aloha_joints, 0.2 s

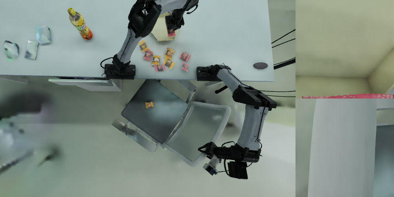R joints 174 133 120 -62 27 30, -502 -180 110, -20 47 -86, 67 71 24, 35. L joints -52 121 103 -73 0 -64, 246 -10 91, -1 1 -100, 19 -98 -2, 29. Camera -254 200 850, 8 -8 -99, 0 -100 8
[-0.915, 2.111, 1.799, -1.275, -0.003, -1.112, 0.31, 3.041, 2.318, 2.096, -1.075, 0.467, 0.523, 0.37]

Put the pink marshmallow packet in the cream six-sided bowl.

[-0.856, 2.194, 1.890, -1.281, 0.008, -1.081, 0.30, 3.041, 2.318, 2.096, -1.075, 0.467, 0.523, 0.00]
